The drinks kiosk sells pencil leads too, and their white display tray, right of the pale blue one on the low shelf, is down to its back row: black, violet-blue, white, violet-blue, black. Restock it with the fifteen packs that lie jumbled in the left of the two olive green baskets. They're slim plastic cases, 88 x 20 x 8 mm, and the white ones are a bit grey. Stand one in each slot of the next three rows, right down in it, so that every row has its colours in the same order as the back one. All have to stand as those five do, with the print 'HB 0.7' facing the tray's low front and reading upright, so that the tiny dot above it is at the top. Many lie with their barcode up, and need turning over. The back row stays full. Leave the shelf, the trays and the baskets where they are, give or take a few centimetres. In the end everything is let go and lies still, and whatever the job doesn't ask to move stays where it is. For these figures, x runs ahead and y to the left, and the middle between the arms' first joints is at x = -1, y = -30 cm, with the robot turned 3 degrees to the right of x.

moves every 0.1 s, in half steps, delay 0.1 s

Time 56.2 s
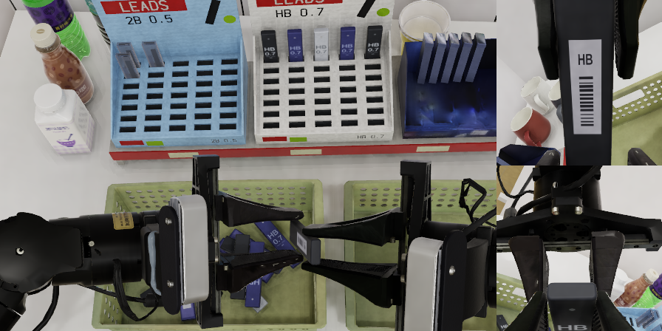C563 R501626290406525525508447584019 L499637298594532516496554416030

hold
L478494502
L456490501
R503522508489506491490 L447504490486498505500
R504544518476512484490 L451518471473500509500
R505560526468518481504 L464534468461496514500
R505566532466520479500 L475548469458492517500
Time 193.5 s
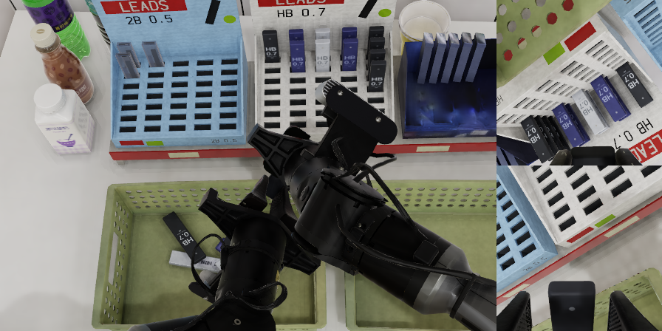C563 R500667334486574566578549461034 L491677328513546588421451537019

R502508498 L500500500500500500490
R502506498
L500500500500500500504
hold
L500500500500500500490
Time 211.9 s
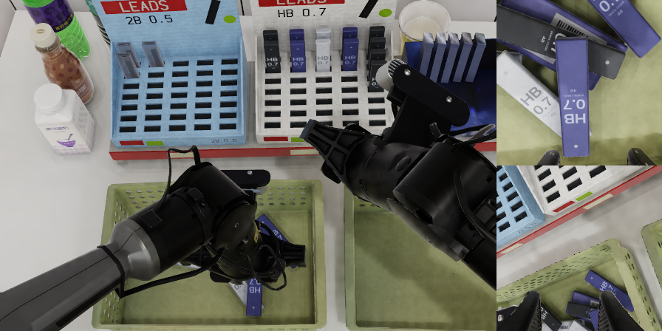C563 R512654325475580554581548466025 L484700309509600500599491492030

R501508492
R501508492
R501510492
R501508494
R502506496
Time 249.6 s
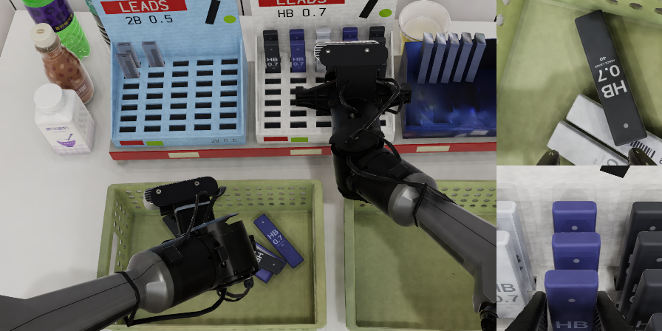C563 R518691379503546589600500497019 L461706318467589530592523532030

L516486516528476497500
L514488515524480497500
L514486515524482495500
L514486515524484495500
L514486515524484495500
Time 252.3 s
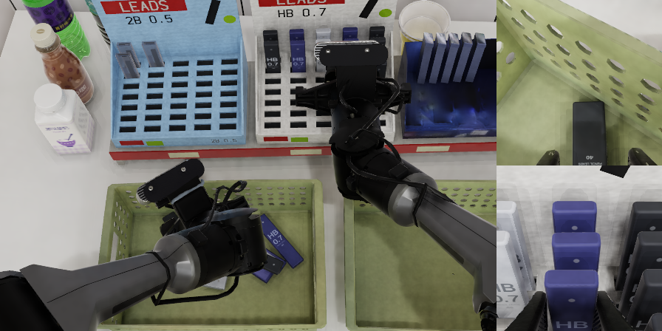C563 R518691379503546589600500497019 L457711331457580541581514557030

L496528500
L496524500
L496522498
L498524498
L496520496
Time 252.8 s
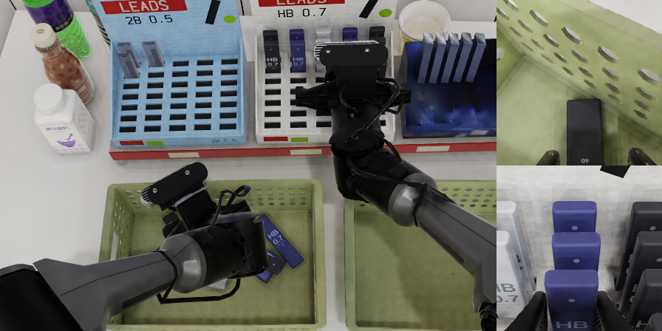C563 R518691379503546589600500497019 L457714331457580541582515556030

L496518496
L496516496
L496514498
L496512498
L496510496
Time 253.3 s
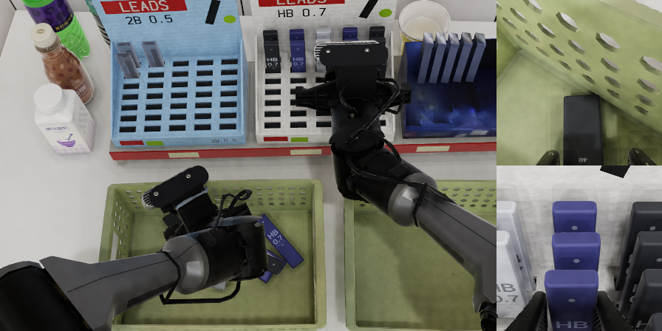C563 R518691379503546589600500497019 L457716331457580542582515556030

L496510496
L498508496
L498506498
L498504498
hold
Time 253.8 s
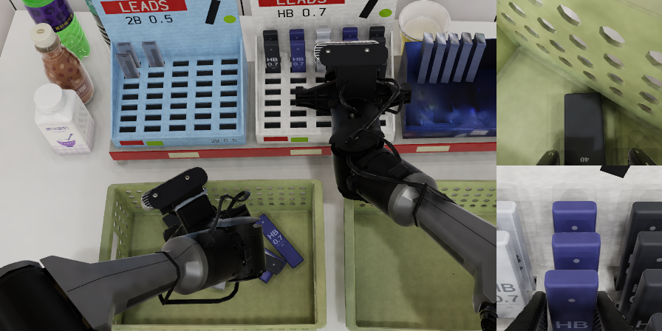C563 R518691379503546589600500497019 L457717331458581541582515555030

hold
hold
hold
L500500500500500500482
L500500500500500500482
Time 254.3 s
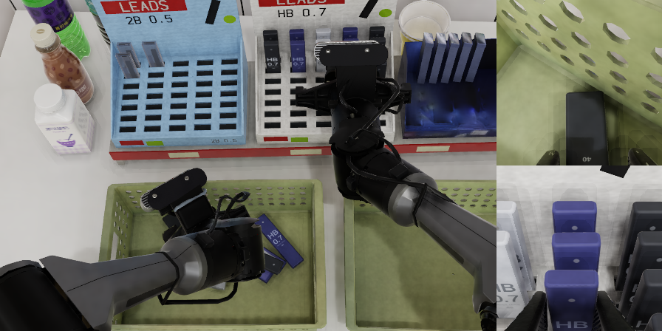C563 R518691379503546589600500497019 L457717331458581541582515555026

L500500500500500500490
L500500500500500500493
L500500500500500500493
L500500500500500500493
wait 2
L502484502
L502470502
L504444502502506500490
L504422502504510498490
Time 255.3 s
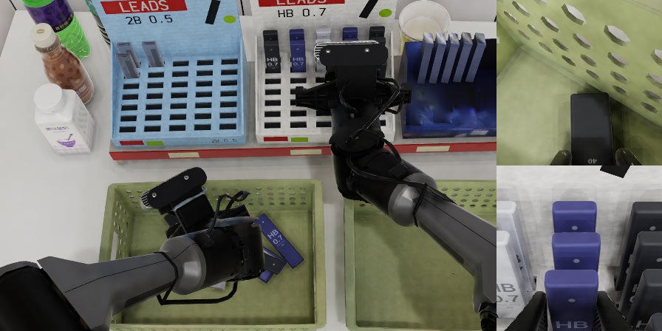C563 R518691379503546589600500497019 L457716331458581541582515555019

L510428501506522497504
L516444500508534499500
L522464496510542499490
L526476495512548499490
L531482493512550497504
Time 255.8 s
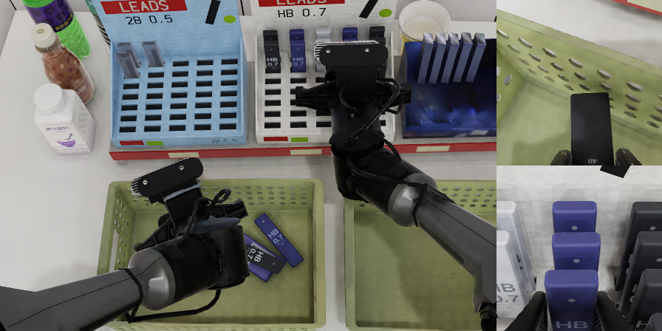C563 R518691379503546589600500497019 L458705331467579551591511540019

L535484490512550497500
L537492486510550499490
L537500484510550499490
L529514487508540499504
L523522492506528499500
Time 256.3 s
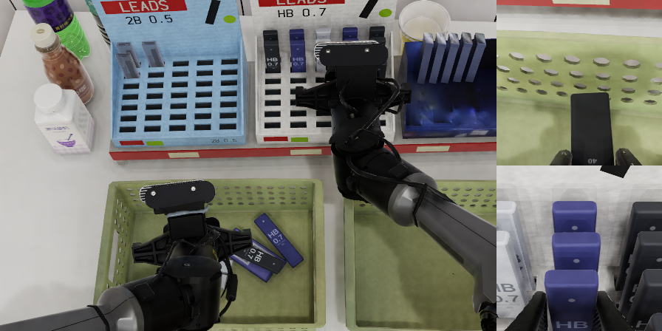C563 R518691379503546589600500497019 L463705328487576563599509509019

L517524494506516497490
L514516497504510498490
L512516497502506498504
L510516499
L508518497500502498490
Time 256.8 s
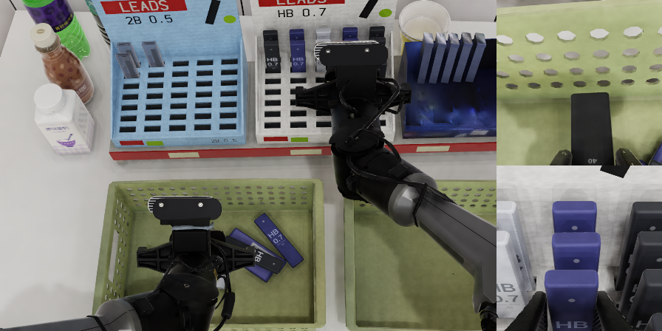C563 R518691379503546589600500497019 L465709327494575566600509499019

L506514497
L506512497500502498504
L506514497
L504512498500500500490
L504512498
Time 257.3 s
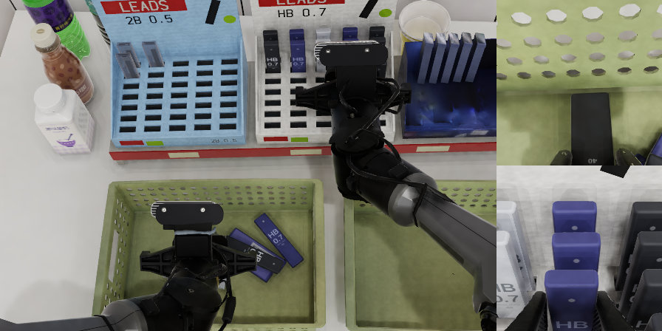C563 R518691379503546589600500497019 L465712327495575566600508499019

L504506500500500500504
L504502500
L504500500500502500490
L504500500
L504500500500502500504
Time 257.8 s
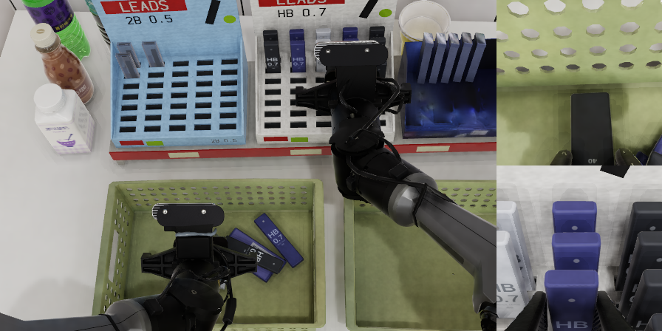C563 R518691379503546589600500497019 L465713327494575566600508499019

hold
L502500500500502500490
L502500500500502500514
L502500498500500500513
L500500498500500500508
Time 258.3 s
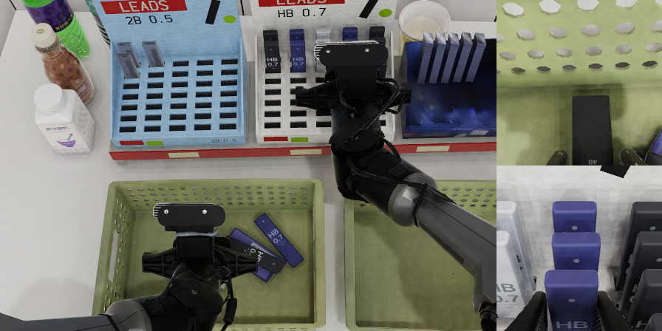C563 R518691379503546589600500497019 L466713327495575566600508498026

hold
hold
hold
L498482502
L496466502
L481458508491488507500
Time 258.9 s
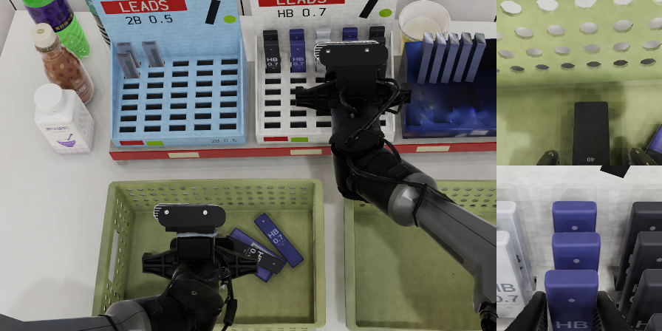C563 R518691379503546589600500497019 L466713326495576565600508497031

L463454514483478512500
L455466509471474513500
L454478501463476512500
L469486489458482506500
L482490482456488501500
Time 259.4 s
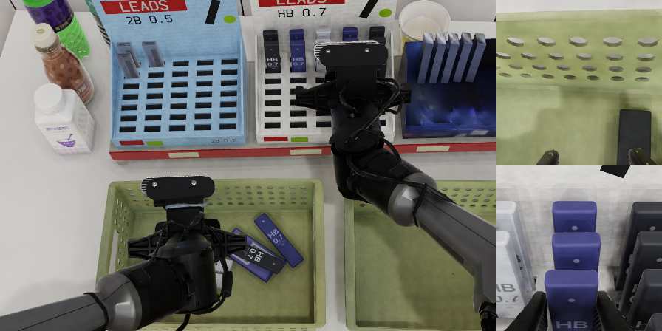C563 R518691379503546589600500497019 L460707327483584551598515508031

L497490476453494495500
L509490475453498489500
L522486476456504483500
L528484479462508480500
L526484483472508483500
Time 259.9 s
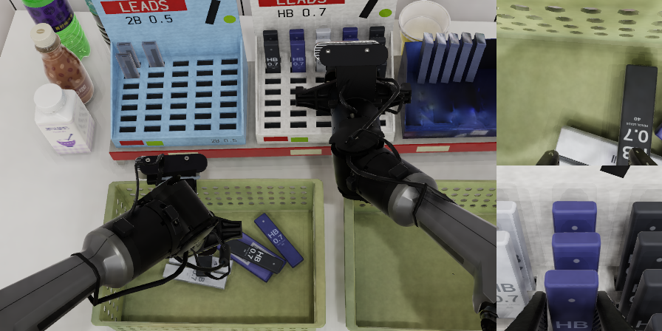C563 R518691379503546589600500497019 L461705323487597522599512506031

L533480486474510479500
L541474488473512473500
L531478493480510478500
L520486496491508487500
L508492499495502494500
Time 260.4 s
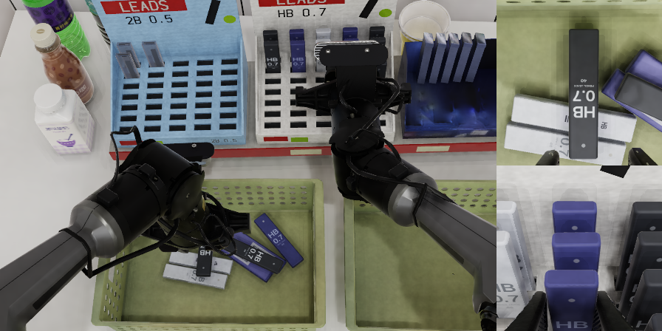C563 R518691379503546589600500497019 L467702320501600506600499498031

L504494502
L504494504
L504494504
L502494504
hold
